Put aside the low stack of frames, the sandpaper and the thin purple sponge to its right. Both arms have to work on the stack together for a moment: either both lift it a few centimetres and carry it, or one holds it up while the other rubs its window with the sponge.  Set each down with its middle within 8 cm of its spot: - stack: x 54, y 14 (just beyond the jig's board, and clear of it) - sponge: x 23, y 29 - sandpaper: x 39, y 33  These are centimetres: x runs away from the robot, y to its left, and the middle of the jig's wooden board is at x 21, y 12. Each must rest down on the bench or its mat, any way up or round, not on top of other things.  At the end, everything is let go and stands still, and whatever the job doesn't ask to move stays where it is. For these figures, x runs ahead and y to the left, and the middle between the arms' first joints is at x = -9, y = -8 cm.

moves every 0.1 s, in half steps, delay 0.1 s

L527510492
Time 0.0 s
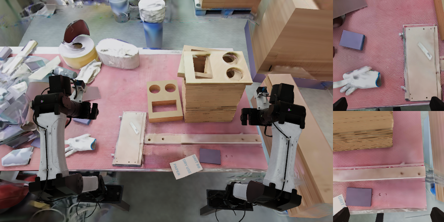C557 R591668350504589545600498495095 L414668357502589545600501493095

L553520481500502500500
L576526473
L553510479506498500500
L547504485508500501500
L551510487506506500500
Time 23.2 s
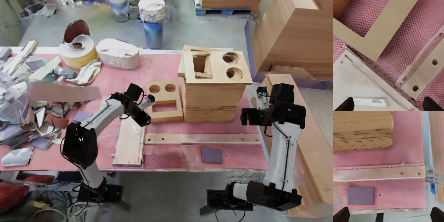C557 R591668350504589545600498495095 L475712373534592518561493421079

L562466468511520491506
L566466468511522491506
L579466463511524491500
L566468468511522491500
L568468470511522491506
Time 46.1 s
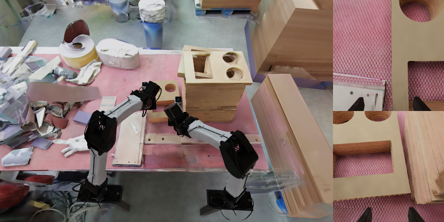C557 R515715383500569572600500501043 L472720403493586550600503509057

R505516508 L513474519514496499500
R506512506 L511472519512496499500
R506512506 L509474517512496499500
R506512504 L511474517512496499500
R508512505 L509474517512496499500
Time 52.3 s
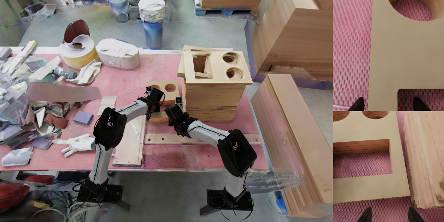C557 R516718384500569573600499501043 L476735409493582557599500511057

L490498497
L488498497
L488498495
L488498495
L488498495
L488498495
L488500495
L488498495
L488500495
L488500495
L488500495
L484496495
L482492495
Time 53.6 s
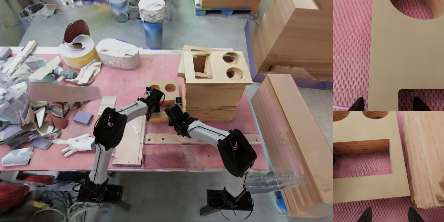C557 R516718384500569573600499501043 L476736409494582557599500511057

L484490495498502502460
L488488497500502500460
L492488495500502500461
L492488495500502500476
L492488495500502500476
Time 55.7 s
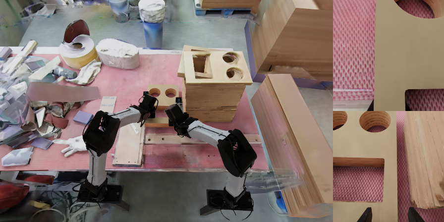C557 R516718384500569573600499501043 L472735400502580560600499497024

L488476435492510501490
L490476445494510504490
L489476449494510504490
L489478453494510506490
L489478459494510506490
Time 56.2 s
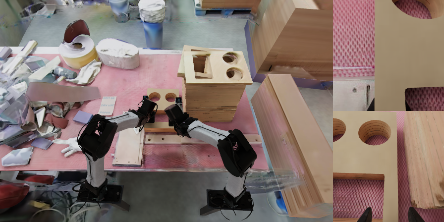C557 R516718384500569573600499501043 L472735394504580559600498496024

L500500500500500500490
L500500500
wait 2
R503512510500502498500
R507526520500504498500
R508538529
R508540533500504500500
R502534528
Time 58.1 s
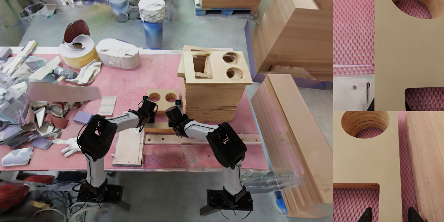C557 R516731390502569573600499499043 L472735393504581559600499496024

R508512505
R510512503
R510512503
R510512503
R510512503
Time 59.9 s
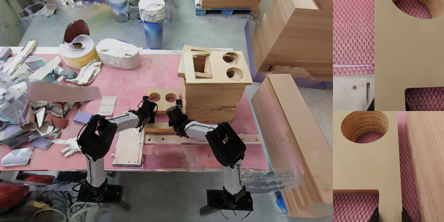C557 R516731392500567574600501498024 L472735393504581559600499496024

R513514489494500494477
R508496499500502496490 L503482508506500496490
R506478506506502498490 L507464518512498495490
R503458514512504501490 L510448527518498493490
R499440520516506503490 L514430535523498489490
R496422528522506507490 L515414541529496488490
R494402534527508510490 L519396549533496486490
R491384540531508512490 L520378555539496484490
R491364546537510514490 L522360564543494481490
R489366545537510514490 L522362562543494481490
R489366545537510514490 L522364562543494481490
R491368544537510514490 L522364562545494481490
R489368543537510514490 L522364562545494481490
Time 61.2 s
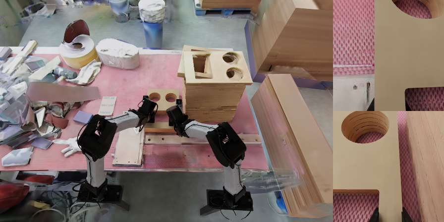C557 R516731392500567574600502498024 L472734393503581558600499496024

R491368546537510514490 L522366562545494481490
R491368546537510514490 L522364562545494481490
R491368544537510514490 L522366562545494481490
R489368543537510514490 L522366562545494481490
R489368543537510514490 L522364562545494481490
R491368544537510514490 L522364562545494481490
R491368546537510514490 L522364562545494481490
R491368546537510514490 L522364562545494481490
R491368544537510514490 L522366562545494481490
R500500500500500500490 L500500500500500500490
hold
R500494502 L500496502
R500494502 L502494502
R498476504 L502478504504500498490
R496460504504500500490 L501460508
R496444506506500502490 L499444510508500497490
R494428506506502502490 L501426512510500497490
R500500500500500500490 L500500500500500500490
R500500500 L500500500
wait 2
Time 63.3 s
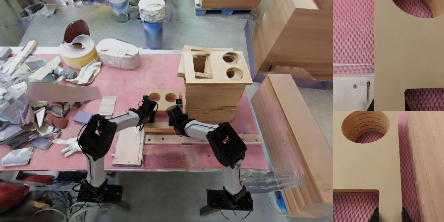C557 R516731392500568573600501499024 L472735393503583556600499496024

hold
R498480502 L500482504504500498490
R498464504504500500490 L500464506506500496490
R496448504 L499446508510500497490
R494432506506502500490 L499430510512500495490
R494416506508502503490 L499414514514500495490
R492402507512502503490 L499396516518500495490
R491390509514502505490 L501382520522500495490
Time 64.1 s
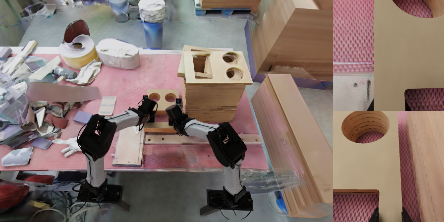C557 R516730391500570572600500499024 L472734392504584555600498497024

R491378513518504505490 L500368526526500494490
R491382515520504505490 L500372530528500496490
R493386520522504505490 L502376534530500496490
R500500500500500500490 L500500500500500500490
L500500500
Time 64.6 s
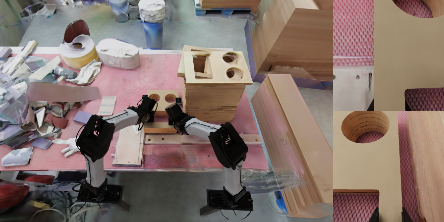C557 R516728390500572569600500499024 L472732391504586552600498497024

hold
R500496502 L500496502
R496472506508500501490 L501474508508500499490
R493450512514502503490 L501450516516498497490
R491424515520502503490 L501426522522498497490
R487400519524504506490 L500400528528498496490
R482372523530504508490 L496372532536498494490
R476346527536506508490 L494344538542496495490
R478348527536506508490 L493346540542496495490
R478352531538506508490 L493352542542496495490
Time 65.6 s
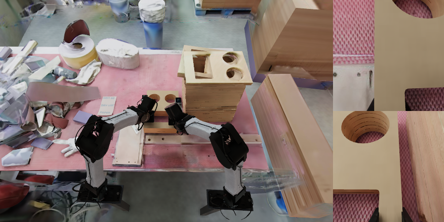C557 R516727389501573568600500499024 L472731390504586551600497497024

R500500500500500500490 L500500500500500500490
R500500500 L500500500500500500490
R498494502
R498490502
R498490502
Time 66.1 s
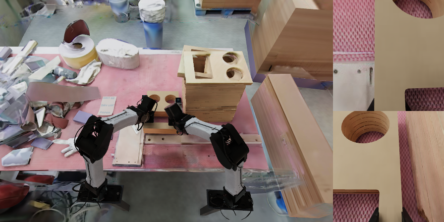C557 R516727388501574567600500499024 L472731389504586550600497496024

R493452522518502505490 L509466523514498495490
R485412539533504510490 L515432543531496490490
R483372551545506515490 L518392559543494487490
R480330561557510520490 L523354574555492484490
R480332561555510520490 L523356574553492483490
R480334559555508520490 L521358574553492483490
R480334559555508520490 L519358573553492483490
R480334559555508520490 L519358573553492483490
R480334559555510520490 L521358574553492483490
R480334559555510520490 L521358574553492483490
R482336559555510520490 L521358574553492483490
R482336559555510520490 L521356574553492483490
R480336559555508520490 L521358574553492483490
R482338559553510519490 L519360571553492483490
R482340557553510519490 L519364571551492483490
R482344555551510519490 L519366571551494483490
R482344555551510519490 L522366570551494483490
R500500500500500500490 L500500500500500500490
hold
R500494502 L500496502
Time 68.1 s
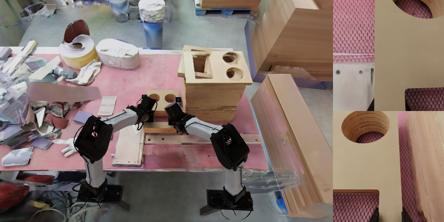C557 R516726388501573568600500499024 L472730390504586551600497497024

R500492504 L502494502
R498490504 L502494502
R498492504 L504494502
R500482506508500501490 L502484504506500498490
R500470506512500499490 L502474506512500499490
R499466508514500499490 L502470506512500499490
R499462508516500499490 L502464506514500499490
R499460508516500499490 L499464508516500497490
R499458508516500499490 L499462508516498497490
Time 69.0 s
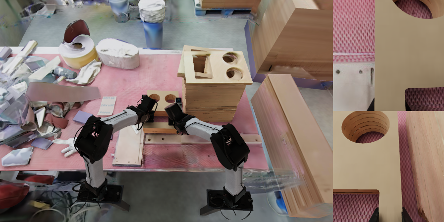C557 R516726388500573568600501499024 L472730389504586551600498496024

R499456510516500497490 L499460510516498497490
R499452512516500497490 L501458510516500497490
R499450512518500497490 L499456512516500497490
R499450512518500497490 L499456512516498497490
R499450512518500497490 L499456512518500497490
R499450512518500497490 L499454512518500497490
R499450512518500497490 L499456512518498497490
R499450514518500497490 L499454512518500497490
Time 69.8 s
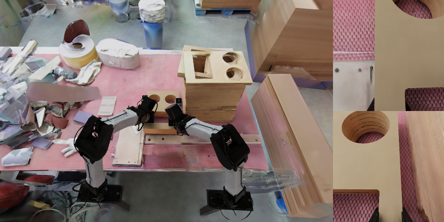C557 R516727388500573568600501499024 L472731389504586551600498497024

R499448514518500497490 L499454514518500497490
R499448514518500497490 L499454514518500497490
R499448514518500497490 L499454514518500497490
R499448514518500497490 L501454514518500497490
R499448514518500497490 L501454514518500497490
R499450514516500497490 L501454514518500497490
R499452516516502499490 L501454516518500497490
R499454516516502499490 L501454518518500497490
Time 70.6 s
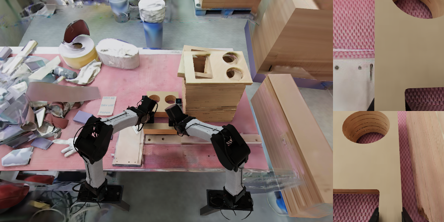C557 R516726387500573569600501500024 L472731388504586551600497497024

R499456516516502499490 L501456518518502497490
R497456516514502499490 L501456518518502497490
R499456516514502499490 L501456518518502497490
R499456516514502499490 L501456518518502497490
R499456516514502499490 L501456518518502497490
R499458516514502499490 L503458518518502499490
R499462518514502501490 L503460520516502499490
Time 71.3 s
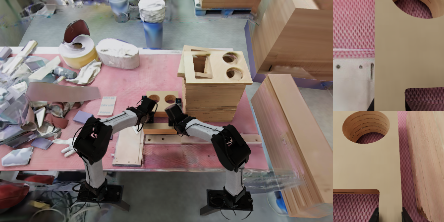C557 R516725387500572570600500500024 L472730388504586552600497497024

R499466518512502501490 L503464520516502499490
R499472516510502501490 L503470518514502499490
R501474516510502501490 L503472518514502499490
R501474514510502501490 L503474518512502499490
R501476514510502501490 L505474518512502499490
R501476514510502501490 L505474518512502499490
R501476514510504501490 L505474518512502499490
R501476514510504501490 L505472518514502499490
R501476514510502501490 L505474518512502499490
R501476514510502501490 L505474518512502499490
R501476514510504501490 L505474518512502499490
R501476514510504501490 L505474518512502499490
R499470516510504501490 L501468518514502499490
R495464516510502501490 L499460518516502501490
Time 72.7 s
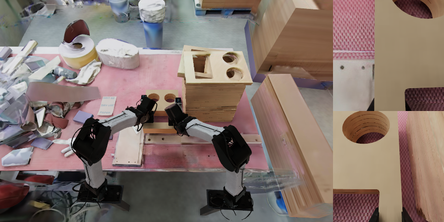C557 R515724388500571571600500500024 L471728388504585553600497498024

R493458516510502501490 L495454520516502501490
R489456517510502499490 L493452520516502501490
R483454517508502499490 L485450519516502501490
R477454519506502498490 L481448519516502501490
R469458516506504498490 L471452522516504501490
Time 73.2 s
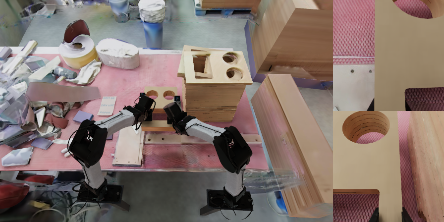C557 R513718389499567574600501501024 L469722390503582557600498498024

R461466516504506498490 L464456524516508501490
R452478523500510500490 L456470535512510503490
R444492530498514500490 L449482547508514503490
R457506549496516502490 L461492572506516504490
R476510565496520502490 L482494589506520504490
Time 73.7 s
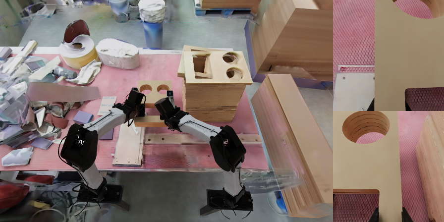C557 R501711393500565576600500500024 L457716394504580560600497497024

R501508554496518502490 L507494581508520503490
R520512561496520498490 L528498592508522501490
R530516566496522498490 L534504596506520498490
R528518558496520498490 L534506586506520498490
R526518566498518498490 L536504593508520499490
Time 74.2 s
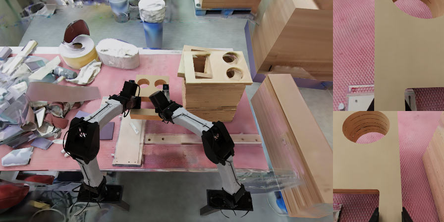C557 R500710403504565576600501494024 L456714407506580560600499491024

R526516570498518498490 L534504594508520499490
R522514562498518498490 L533500584508518499490
R526516570498516498490 L536502593508518499490
R529516574498514498490 L536502593506516496490
R533528584496512498490 L539514603504514496490
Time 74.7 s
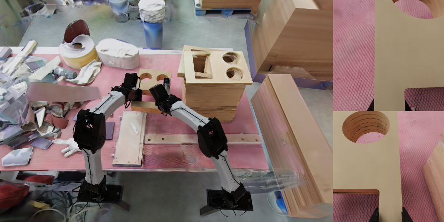C557 R500710413508565576599501489024 L457714420508580559599500486024

R534542590494510498490 L541528603502512496490
R530570570490506497490 L537556579500510496490
R525594552488504499490 L530578558496508496490
R520610531488504501490 L528596536494508496490
R520616527488504501490 L526600534496508496490
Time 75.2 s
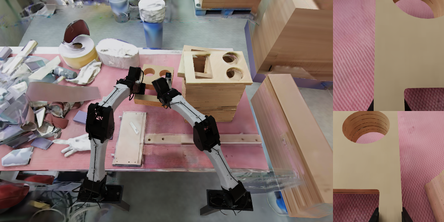C557 R503719425511567574599500486024 L460723432509581557599500484024

R521606517488502499490 L526574526498508496490
R521596509486502497490 L523548522502508498490
R522570507490502497490 L523522520504508498490
R522570503488502493490 L521506521506508498490
R524578500484500493490 L521504519506508500490
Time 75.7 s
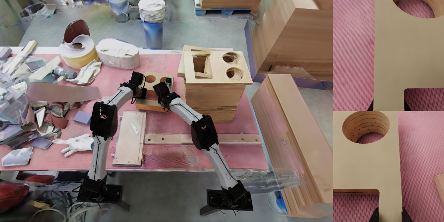C557 R504728425510570570599499486024 L460733432508584553599500485024

R526586496483500491490 L521502519506508500490
R526590494481500491490 L519502519506508500490
R529594490479500489490 L517500521506508500490
R531598488479500489490 L519498521506508502490
R531604486477500486490 L519498521506508502490
R533610484475500486490 L519496521506508502490
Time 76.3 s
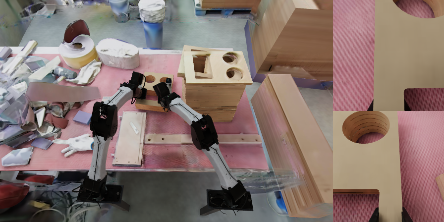C557 R503729425509571570599501487024 L460733432507585553599501485024

R533614480473500484490 L521496519506508502490
R535620478471498484490 L521496519506508502490
R535618478471498484490 L521496519506508502490
R535618478471498484490 L521496517506508502490
R535618478471498482490 L521498519506508502490
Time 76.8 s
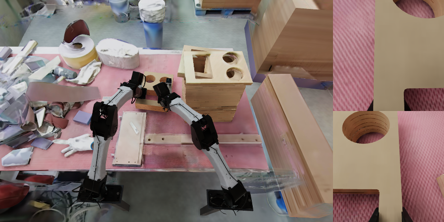C557 R503728425509571570599501486024 L459732432506585553599502485024

R535618478471498482490 L521498517506508502490
R536618476471498482490 L521498517506508502490
R536620476471498482490 L521498517506508502490
R535618478471498482490 L521498517506508500490
R535618478471498482490 L521498517506508500490
R536618476471498482490 L521498517506508500490
R536618476471498482490 L521498517506508500490
R536618476471498482490 L521500517506508500490
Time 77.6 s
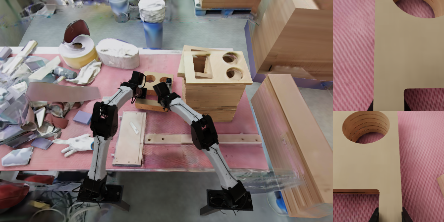C557 R503729425509571570599502486024 L459732432506585553599503484024

R536618476471498482490 L521500515506506500490
R536618476471498482490 L521500515506506500490
R536616476471498482490 L521500515506506500490
R534614476471498482490 L521500515506508500490
R534614476471498482490 L521500515506508498490
R534614476471498482490 L521500515504508498490
R534614476471498482490 L521500515504508498490
R534614476471498482490 L521500515504508498490
R534614474471498482490 L521500513504508498490
R534610472471498482490 L521500511504508498490
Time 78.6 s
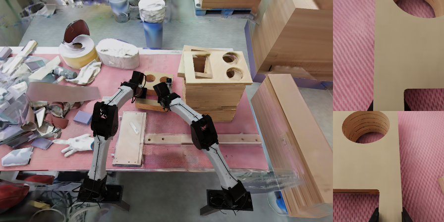C557 R503729426509570571599502486024 L459732433505584554599504484024

R534610470469498482490 L521500509504506498490
R534610470469498482490 L522500507504506496490
R534608470469498482490 L522500507504506496490
R534608470469498482490 L522500507504506496490
R534610470469498482490 L522500507504506496490
R534610470469498482490 L522500507504506498490
R534608470469498482490 L520500507504506496490
R534608470469498482490 L520500507504506498490
R534608468469498482490 L520498507502506498490
R534608468469498482490 L520498507502506496490
R534608468469498482490 L520498507502506496490
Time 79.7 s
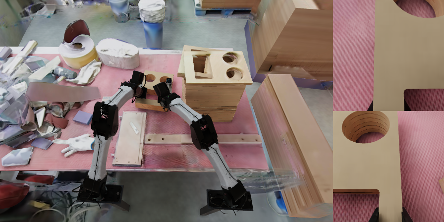C557 R503729426509570571599502486024 L459732433505584554599504484024

R534608466469496482490 L520498503502506496490
R532608466469496482490 L520498503502506496490
R534608466469496482490 L520498503502506496490
R534608466469496482490 L520498503502506496490
R532608466469498482490 L518498503502506496490
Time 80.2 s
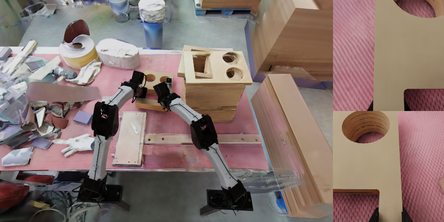C557 R503730426509569572599502486024 L459732434505584554599505484024

R532606466467496482490 L518496503502506496490
R532606464467496482490 L518498503502506496490
R500500500500500500490 L500500500500500500490
hold
R502504500
R502506500
R505524490492498497490 L502496500502500502490
R507542484486498495490 L502490500504500504490
R507548480484498493532 L502486500504500506490
R510556477482498493532 L504482500505500508490
R508550476482498495527 L504478500505500510490
R488548467480500507500 L507482492502496502490
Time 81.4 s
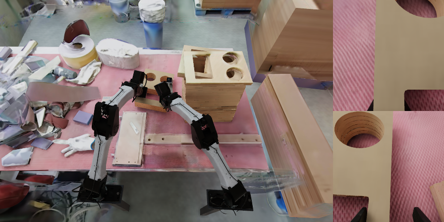C557 R506729428513568573599494488055 L459731435501582557598512482024

R482520461481502511500 L494486494502492498490
R483492455481504513500 L478490495502490496490
R481482453481504515500 L474490496502488496490
R480456441481504515500 L460490497502486496490
R478434430483506515500 L446490499502482496490
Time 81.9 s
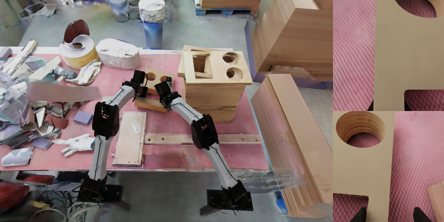C557 R506728427514568572599492489055 L459730435500582557598513482024

R477410422483506517500 L436490500502480496490
R479416428485506517500 L438490500502480496490
R475412426489506519500 L424490501502478496490
R461420419490504525500 L410488504502474498490
R456428413488504527500 L397486505504472500490
